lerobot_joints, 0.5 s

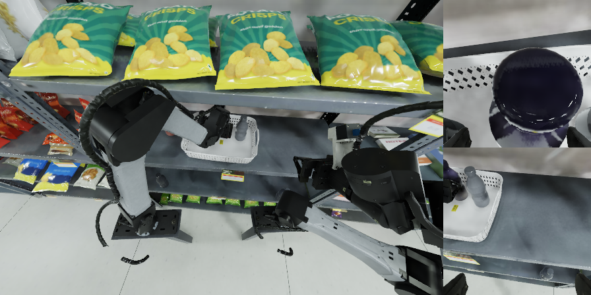R joints 53 8 51 -90 41 35, 108 -271 233, 84 1 -55, 2 -100 0, 93. L joints -40 110 52 22 -20 -13, 406 -30 69, 81 -21 -55, -27 -96 -1, 80. Camera -85 -2 561, 59 -4 -81, -4 -100 2
{"right_j1.pos": 53.1, "right_j2.pos": 7.7, "right_j3.pos": 51.1, "right_j4.pos": -90.0, "right_j5.pos": 41.3, "right_j6.pos": 34.8, "right_grip.pos": 100, "left_j1.pos": -39.6, "left_j2.pos": 109.7, "left_j3.pos": 52.0, "left_j4.pos": 21.7, "left_j5.pos": -20.5, "left_j6.pos": -13.3, "left_grip.pos": 86}

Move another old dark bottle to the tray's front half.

{"right_j1.pos": 53.1, "right_j2.pos": 7.7, "right_j3.pos": 51.1, "right_j4.pos": -90.0, "right_j5.pos": 41.3, "right_j6.pos": 34.8, "right_grip.pos": 100, "left_j1.pos": -56.7, "left_j2.pos": 96.5, "left_j3.pos": 48.9, "left_j4.pos": 8.3, "left_j5.pos": -34.9, "left_j6.pos": -24.5, "left_grip.pos": 94}
